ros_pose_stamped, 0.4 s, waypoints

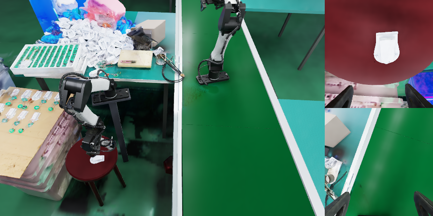R 280 -349 311, 48 2 -88, 2 -100 -1, 94. L -186 463 -200, 5 29 -96, -98 18 0, 75. Camera -878 268 867, 63 -19 -75, -27 -96 2
right_pose: {position: {x: 0.2801, y: -0.3494, z: 0.3114}, orientation: {x: -0.968, y: -0.007, z: -0.249, w: 0.008}}
right_gripper: {position: 0.0940}
left_pose: {position: {x: -0.1863, y: 0.4632, z: -0.1999}, orientation: {x: -0.635, y: 0.758, z: 0.094, w: 0.114}}
left_gripper: {position: 0.0751}

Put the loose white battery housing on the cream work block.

right_pose: {position: {x: 0.2800, y: -0.3494, z: 0.3115}, orientation: {x: -0.968, y: -0.007, z: -0.249, w: 0.008}}
left_pose: {position: {x: -0.2044, y: 0.4406, z: -0.2484}, orientation: {x: -0.655, y: 0.740, z: 0.103, w: 0.113}}
left_gripper: {position: 0.0749}
